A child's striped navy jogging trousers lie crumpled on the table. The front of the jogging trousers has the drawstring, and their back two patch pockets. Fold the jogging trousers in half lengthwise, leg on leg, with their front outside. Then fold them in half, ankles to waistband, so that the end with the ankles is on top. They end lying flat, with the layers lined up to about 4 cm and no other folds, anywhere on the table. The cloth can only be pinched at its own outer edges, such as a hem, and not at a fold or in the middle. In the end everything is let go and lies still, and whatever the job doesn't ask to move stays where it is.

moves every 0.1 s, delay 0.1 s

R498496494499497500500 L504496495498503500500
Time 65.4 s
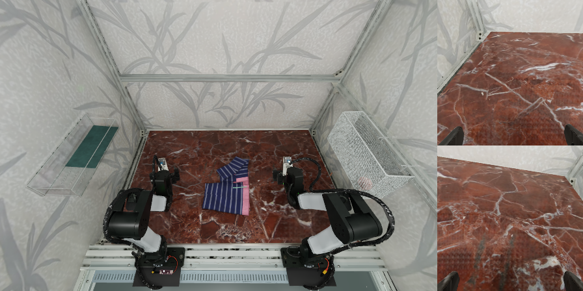C551 R587704376516543589598480493093 L427703375473534590596508526094

R496492489497495500500 L508492489496506500500
R491481475494488501500 L518481477493514501500
R488471466492483501500 L527474467489521501500
R484469455488477501500 L534475457485528502500
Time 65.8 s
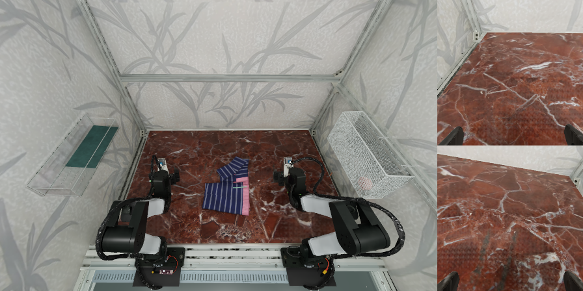C551 R585697371508545589598481500093 L431695370481535592598508518094

R480477449484474501500 L538483451479532502500
R477484445480471501500 L540489448475536503500
R475482445479469501500 L542487447475538502500
R474479443479467502500 L544485444476541502500
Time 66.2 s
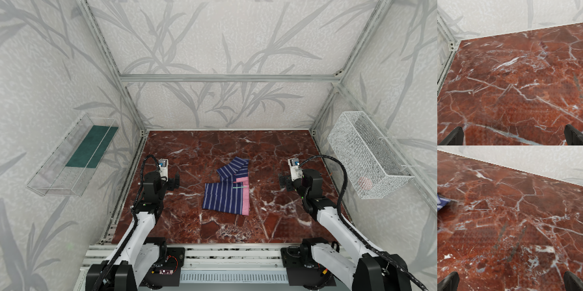C551 R582686358488553584596484523093 L440683358507546589599511487094

R472478440480466503500 L546485440476542501500
R471479438480465504500 L546483440478544500500
R470479437481464505500 L546481440480544499500
R474483446484469505500 L538485448484537498500
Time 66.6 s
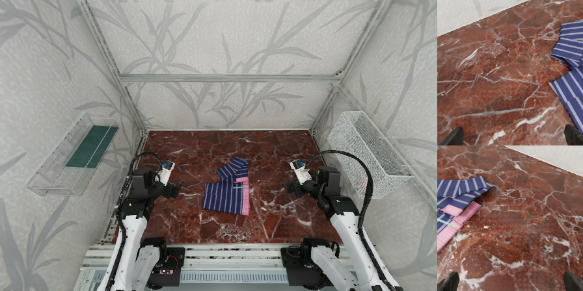C551 R577675344466564569586491551093 L451674343536561571586508450094

R476488455487474505500 L532489457487531497500
R481495467491482504500 L521497469490520497500
R486499478493488504500 L513497480494513497500
R490498486496493503500 L509496488498508497500
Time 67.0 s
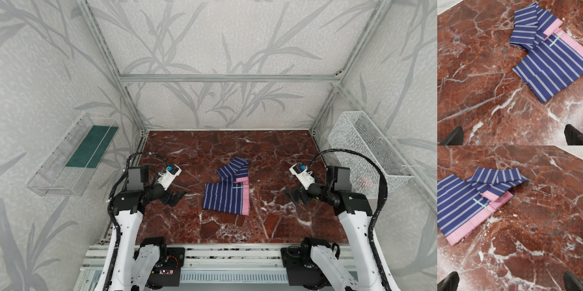C551 R573673334453569556576498566093 L457673334550568553573501431094

R493495492499495503500 L506493493500505498500
R494494494500496503500 L505492496501504498500
R494493495500496503500 L505491497501503498500
R495494497500497502500 L504493498501502498500
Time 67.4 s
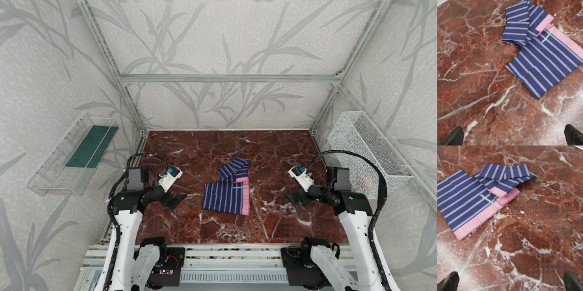C551 R572673333451569553574500568093 L458672333552568551570500429094

R497495498 L503496499
R499499499 L501498499
hold
hold
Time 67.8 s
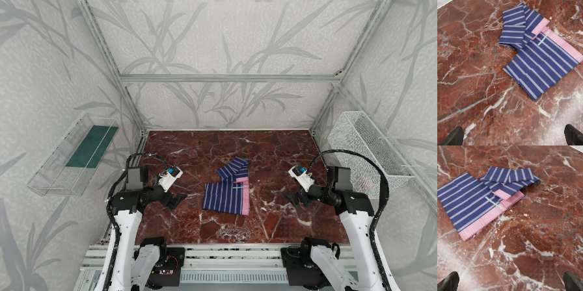C551 R571671332449568553572501569093 L459671332554567551570499428094

hold
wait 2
R496504503496502500500
R492507505492504499500
R482515511483509497488
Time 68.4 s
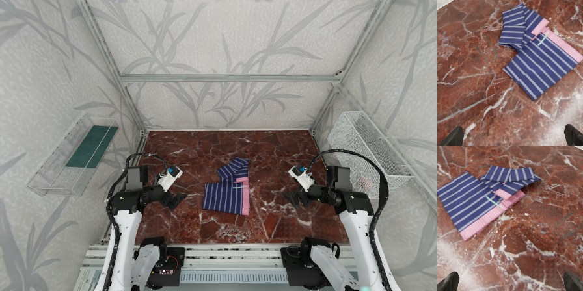C551 R569673332448569550572504570093 L459671332554567551570499428094

R477521518476515494488
R471529526470525489482
R470535532468533484488
R468536535470539479482
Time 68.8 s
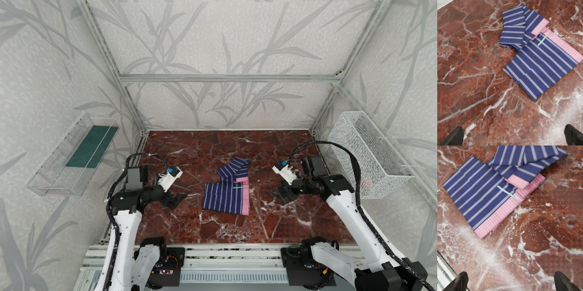C551 R556681336457586526577520560071 L459671332554567551570499428094

R470537535473543475488
R472534532479544471483
R473535528481544468488
R482538520485540467486
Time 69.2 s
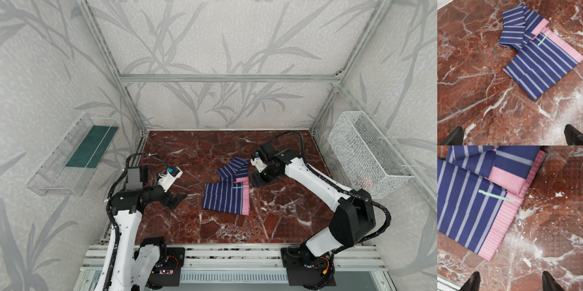C551 R540694348485599508596512526048 L459671332554567551570499428094

R491540514489536467492
R506537504493529472493
R515532499495523476500
R520523495498516482500
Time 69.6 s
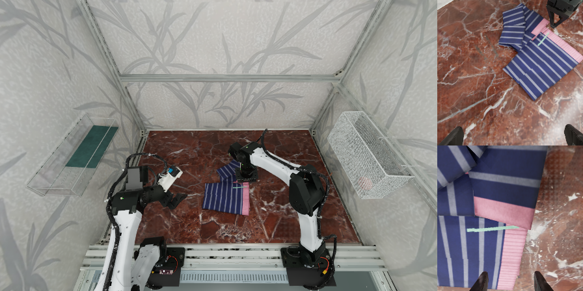C551 R533708354509600497600491498038 L459671332554567551570499428094

R519516496500510486500
R516508497501505490500
R515506496501503491500
R514506496500502491500
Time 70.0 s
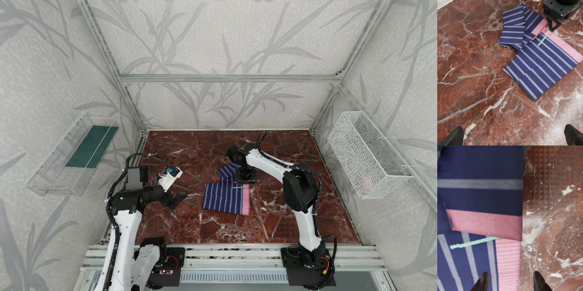C551 R534710354513599496599486490038 L459671332554567551570499428094

R514506495500501491500
R514505495500500491500
R514505495500500491500
R512505495500500493500
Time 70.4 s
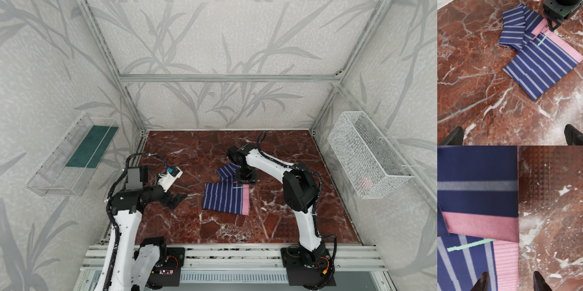C551 R536711354516599496598483489038 L459671332554567551570499428094

R508503496499500494500
R505502497499500496500
R502500498
hold
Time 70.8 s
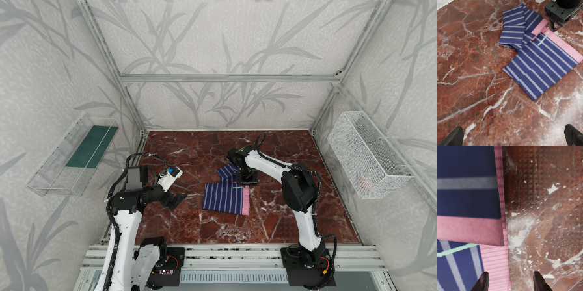C551 R538712353522598496597478489038 L459671332554567551570499428094

hold
R499499501
R498499501
R498499501
R498499501
R498499501
R498499501
R498499501
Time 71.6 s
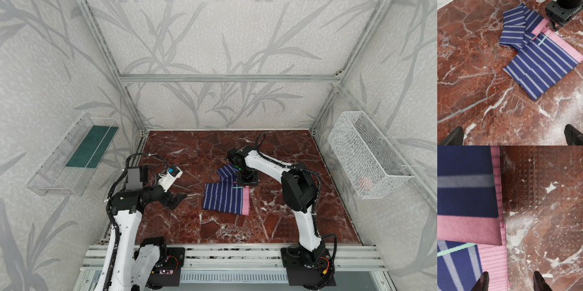C551 R538712353522597496597478489038 L459671332554567551570499428094

hold
hold
hold
hold
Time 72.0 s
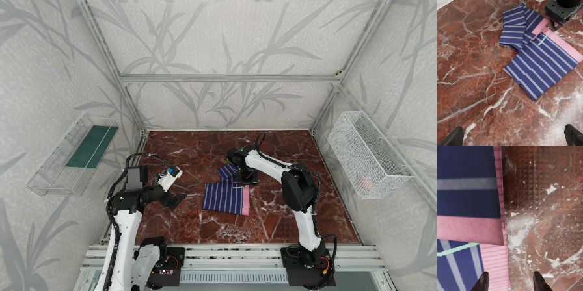C551 R538711353522598496597478489038 L459671332554567551570499428094

R499507498
R498512497
R497519496
R498525496
R499523497
R499519499
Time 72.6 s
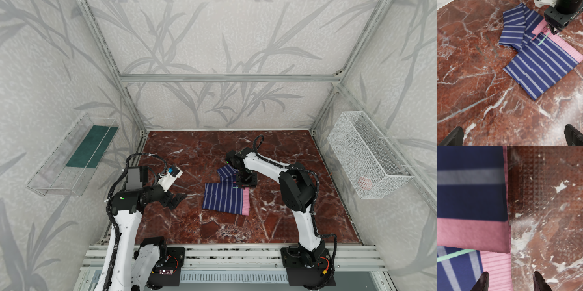C551 R538716352523597495597477490038 L459671332554567551570499428094

R498512501
R499508500
R499506499
R500506498
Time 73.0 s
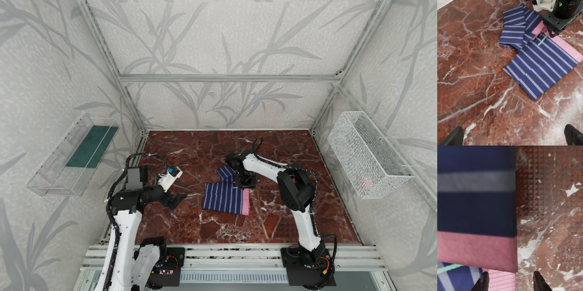C551 R537718352522598496597478489038 L459671332554567551570499428094

R501506498
R501505498500501500485
R501504498500501500485
R500502499500500500482
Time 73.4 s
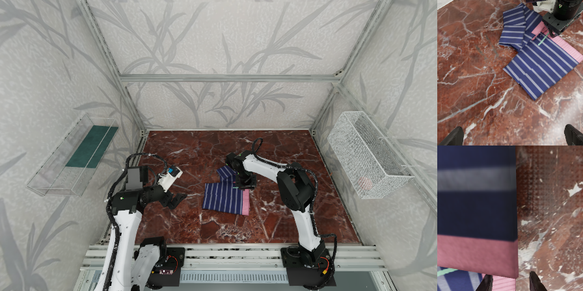C551 R537719352522597496597478489024 L459671332554567551570499428094

R500501500500500500490
R499500500500500500490
R500500500500500500494
R500500500500500500487
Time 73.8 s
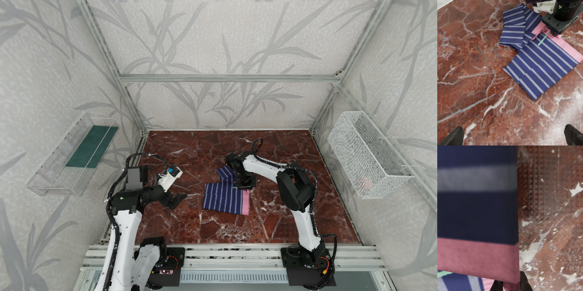C551 R537719352522598496597478489012 L459671332554567551570499428094

R500500500500500500488
R500500500500500500488
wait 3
R500497500
R501494499
R502487499
R502480499501499501490
R504469498502497503490
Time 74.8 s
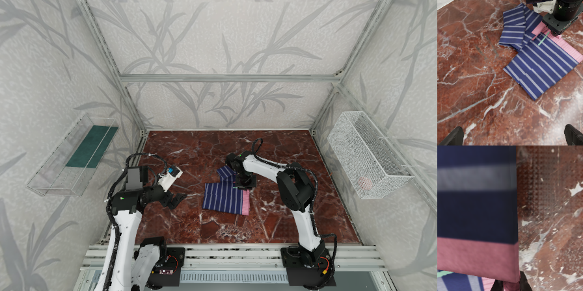C551 R538719351522597495597477489012 L459671332554567551570499428094

R504458499504496506490
R505444498507493509490 L498499498501500499495
R507436497509490511490 L497498498501499499495
R510431495511486513490 L496498496502499498489
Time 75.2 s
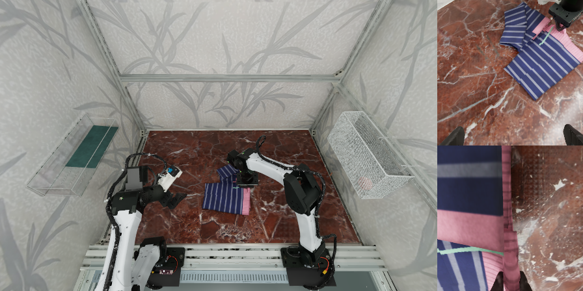C551 R537708351515599502599485493012 L457671333552567552571499430089

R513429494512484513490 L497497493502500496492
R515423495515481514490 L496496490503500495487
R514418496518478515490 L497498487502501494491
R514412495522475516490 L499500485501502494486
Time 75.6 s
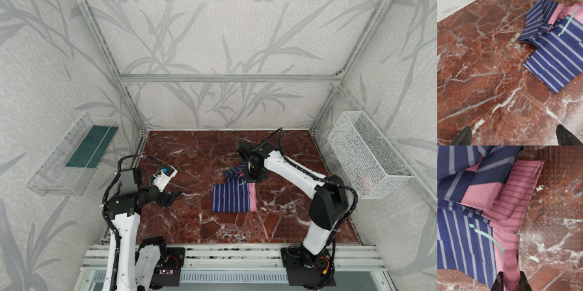C551 R541686349500599517600499507000 L453668333550563559575503434073

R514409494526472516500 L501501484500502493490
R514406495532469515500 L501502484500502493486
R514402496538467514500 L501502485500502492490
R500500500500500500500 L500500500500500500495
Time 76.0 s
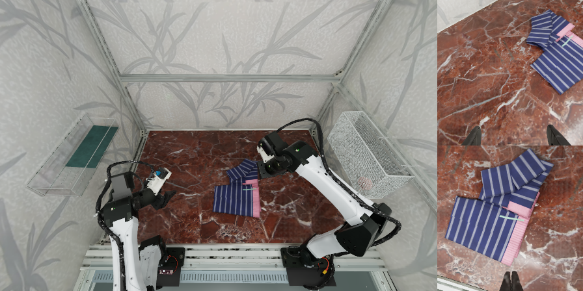C551 R547661346479590538594508533000 L450667331549559564578504437056

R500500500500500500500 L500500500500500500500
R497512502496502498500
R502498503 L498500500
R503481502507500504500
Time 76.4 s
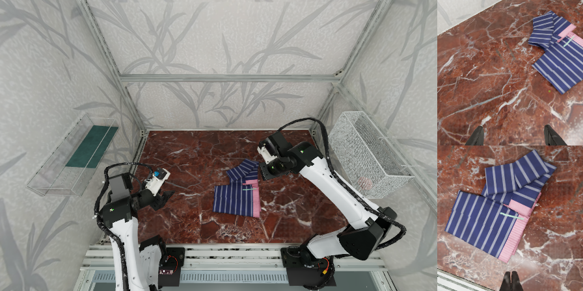C551 R546665345481593532594508533000 L449666331548559564578505437055

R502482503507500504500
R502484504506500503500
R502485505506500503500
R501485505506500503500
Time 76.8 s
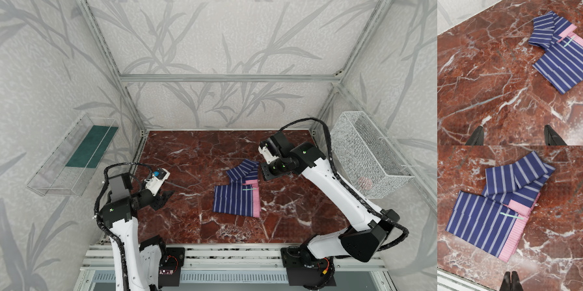C551 R547664344481592533594508533000 L449666331548559564578505437055

R499488504505500503500
R498491504504500502500
R498495504503500501500
R498498504
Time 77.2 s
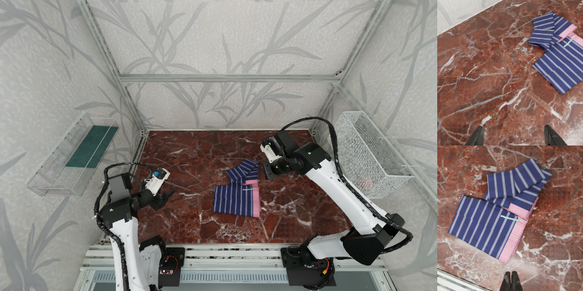C551 R547661345479591537594509533000 L449666331548559564578505437055

R499499503
R499500502
hold
hold
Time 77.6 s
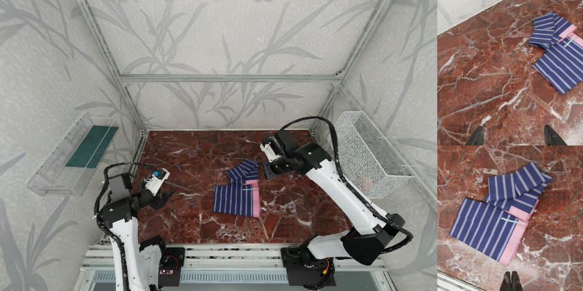C551 R547661345478590538594509533000 L449666331548559564578505437055

hold
hold
hold
R500507497499502500514
R500513494499504500506
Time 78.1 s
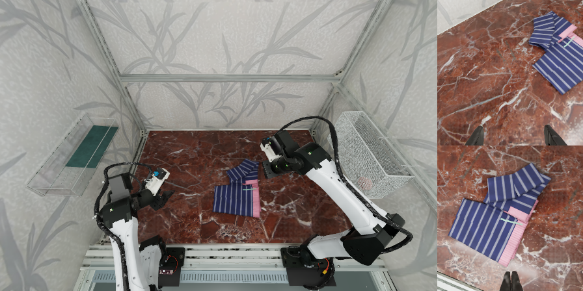C551 R547660346479590538594508533002 L449666331548559564578505437055

R500529487498509499506
R500543480497513499500
R500555475498518499512
R501561475500523500510
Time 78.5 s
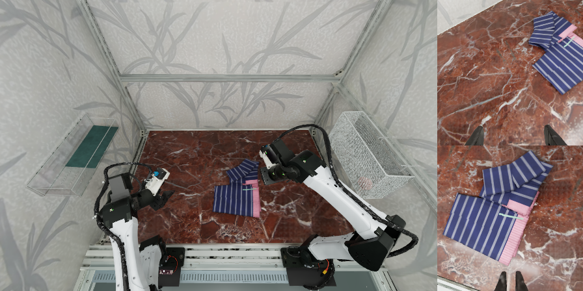C551 R547672339484591537596506526011 L449666331548559564578505437055

R501563476502525500513
R501562479504526501508
R500558483506525502508
R501555485507524502505
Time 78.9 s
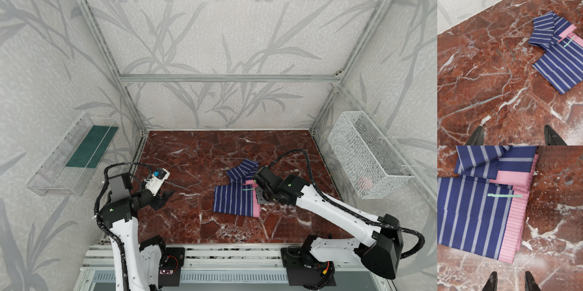C551 R546693329494592539600503508025 L449666331548559564578504437055

R501546490507521503500
R502540493506518503500
R503531497505514502500
R504525498504511500500
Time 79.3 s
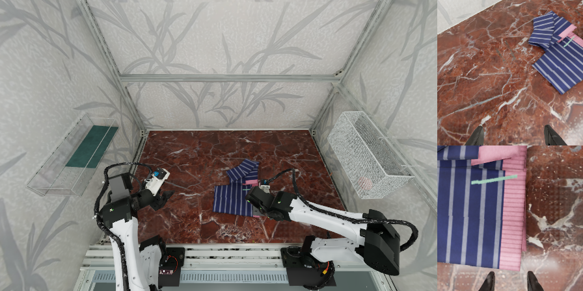C551 R546706325498590544600506494027 L450667331548559564578504437055

R505516499503507499500
R507511499502505498500
R510509499500504496500
R511510497500503495500
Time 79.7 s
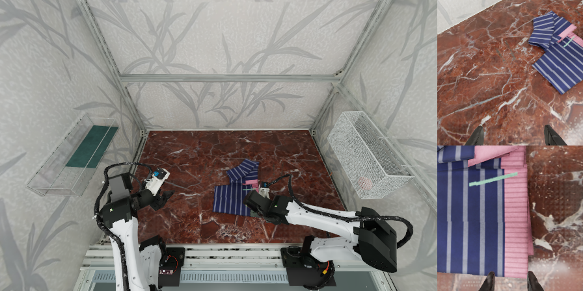C551 R544707326497588547599509489028 L450667331548559564578504437055

R511510497499502495500
R511510497499502495500
R510509497499501495500
R508506497499501496500
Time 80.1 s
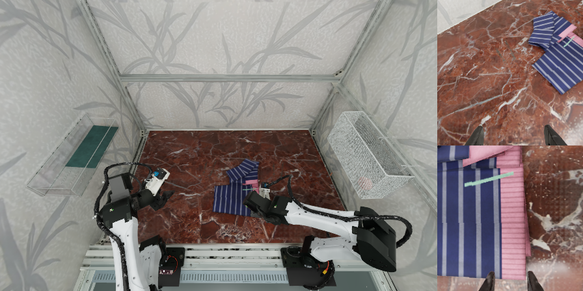C551 R546709325500589546599507488028 L450667331548559564578504437055

R505503498
R503501498
R503501498
R502501498
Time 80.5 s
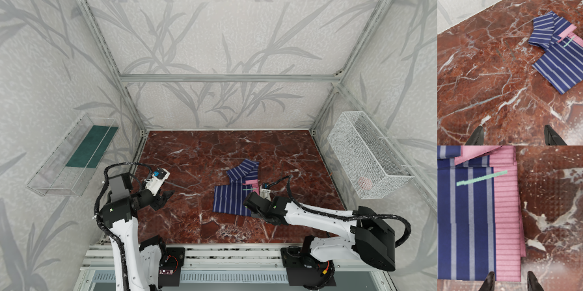C551 R547710325501589546599505487028 L450667331548559564578504437055

hold
hold
hold
hold
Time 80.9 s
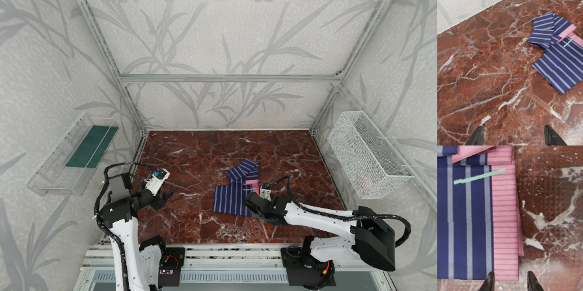C551 R547710325502589546599504487028 L450667331548559564578504437055

R499505497499499500500
R499511494497499499500
R498518490495499497500
R496523488494499497500
R494523489495499499500
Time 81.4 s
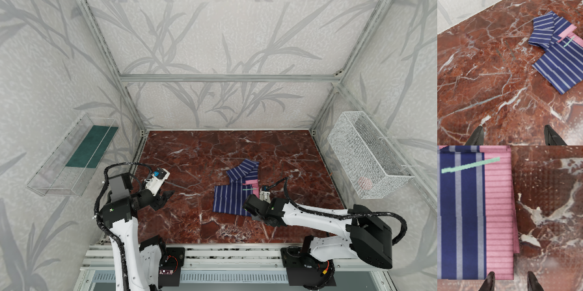C551 R548715322507590542599498489028 L450667331548559564578504437055

R494521491496500501500
R493516495497500503500
R492512498498500504500
R492507498498500504500
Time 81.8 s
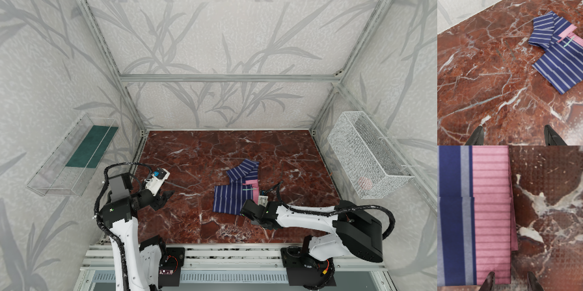C551 R549720320509591541599495489028 L450667331548559564578504437055

R492504498498500504500
R494503497498500503486
R496504497497500503486
R496503497497500502487
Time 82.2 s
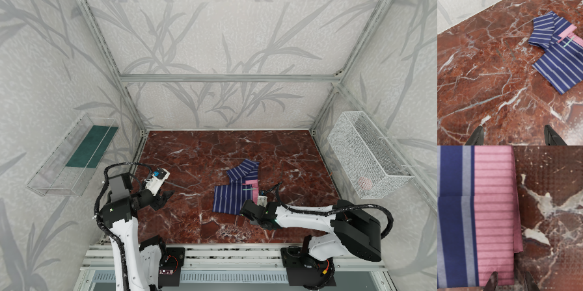C551 R547721321508591541599497489015 L450667331548559564578504437055

R497503497497500502494
R498503496497500501487
R498503497497500501488
R499503497498500501489
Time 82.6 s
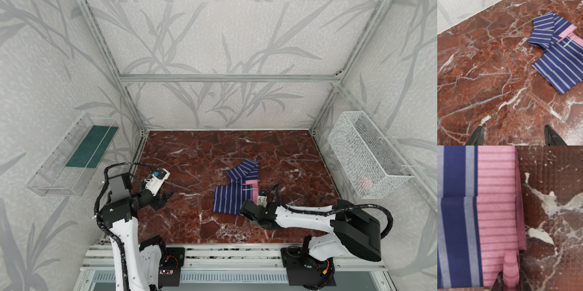C551 R547721321506591541599498489012 L450667331548559564578504437055

R500502498
R501502497
R502502498
R502502498
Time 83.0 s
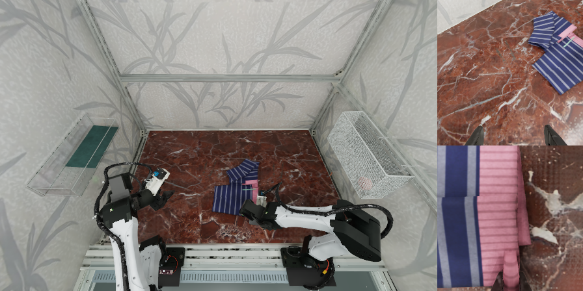C551 R546721320505591540599500489012 L450667331548559564578504437055

R502502498
R502502498
R503502498
R503502498
R503501498
R503501498
R502501499
R502501499
R502498499
R502495500
R502489501
R501482502
R500472505500498500490
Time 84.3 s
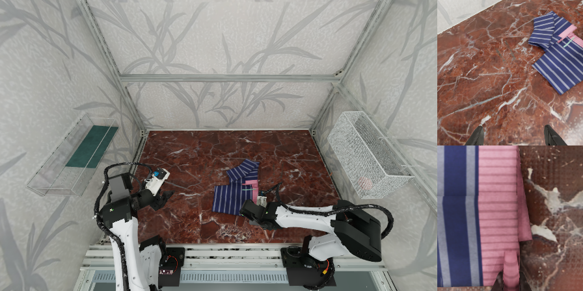C551 R547721319506592538599498489011 L450666331549559564578504437055

R496461509502496502490
R493448515505492505490
R491441519508488507490
R492434521509484507490 L500498500501500501500
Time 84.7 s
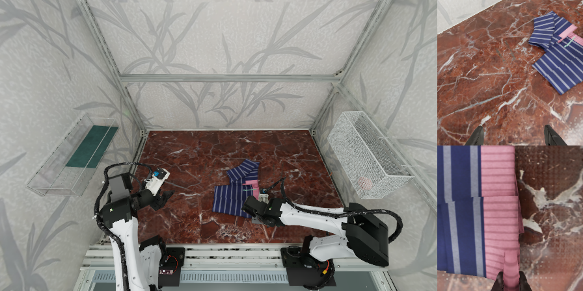C551 R548712320503593536600499494011 L450666331549559564578504437055

R493429521510480506490 L501496500502500501500
R492421523512476506490 L502490501505500502500
R493415523514472506490 L503485501507499503500
R494410523518467505490 L504478503511499505500
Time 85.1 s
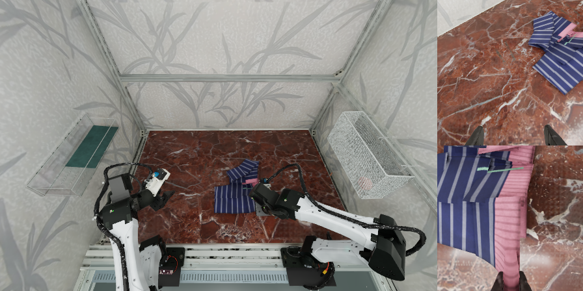C551 R546693325490591539599505513011 L451665330549558565577506437055

R494406523521463505490 L503474505513497506500
R494403523527459504490 L502468507516495508495
R493400524532456504490 L500463508518493509495
R493398524538454503490 L500456510521491509494
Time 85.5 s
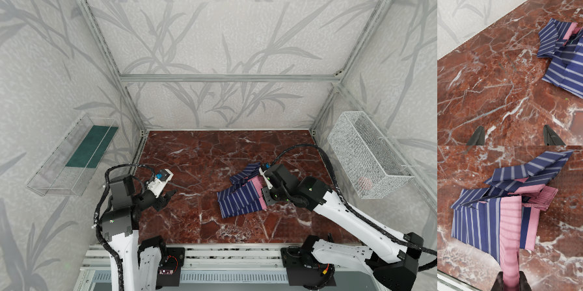C551 R546670331471584545588506546011 L455657329548551571574519436051

R492395524542453502490 L499451512524489509500
R490393525548454500490 L499444514527487509495
R489392524553455499490 L498438516529484508500
R488394526558457496490 L497432518531481507500
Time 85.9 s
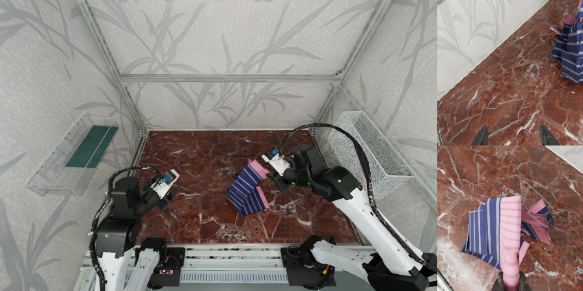C551 R546647338450569552563487577012 L462644328548539579569539439045

R488392528562460495490 L495428519533478506500
R488388530568463494490 L493428520533476504495
R489385529572466493490 L493429522531475503495
R490385528576470491490 L494432523529474503500
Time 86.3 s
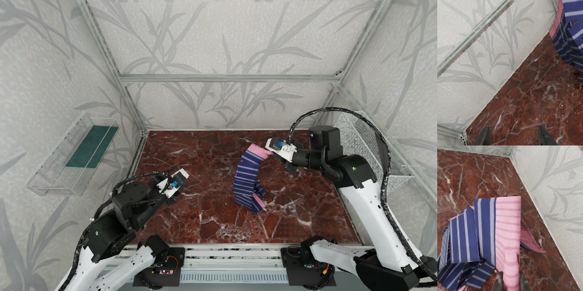C551 R545627349434549558531448579012 L470628328545519587565559453041

R492384527579474489490 L497433520528476504500
R494385526581479487490 L501435516526479504500
R496386524582484487490 L504437512525481504500
R498391521580489487490 L507441509522483504500
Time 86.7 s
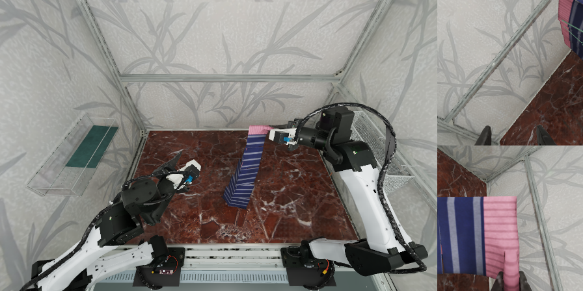C551 R543607362424523560506409542012 L476613333535501594563574476041

R500395517577493487490 L510445507520485505500
R502401512573497488490 L510451506517486505500
R503405507569499489490 L510455505515487505500
R505412502563501491490 L508461504513489504500
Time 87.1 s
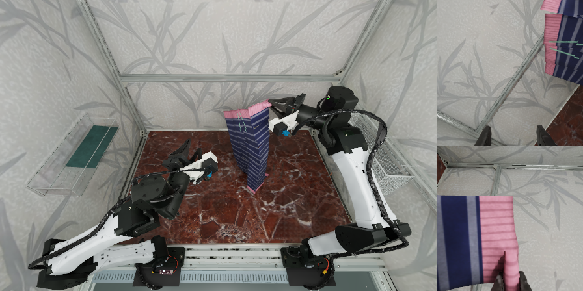C551 R541591373419501559491401489012 L484601335529488595555583493041

R506416498559503493490 L507464503511490503500
R507424494552504495490 L504469502509490502500
R507430491546505496490 L504472501508491501500
R508436487540505498490 L500475500507491500500
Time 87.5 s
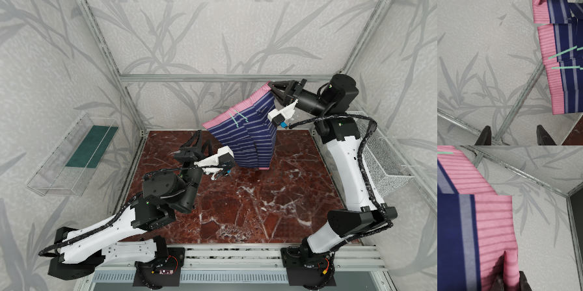C551 R540581379417488554483413454012 L491594336526482595548588504041

R509441485535505499490 L499479501505492499500
R509448482528505501490 L497483501504493498500
R509452481524505502490 L496486501503494497500
R509456480520505503490 L494491500501495497500
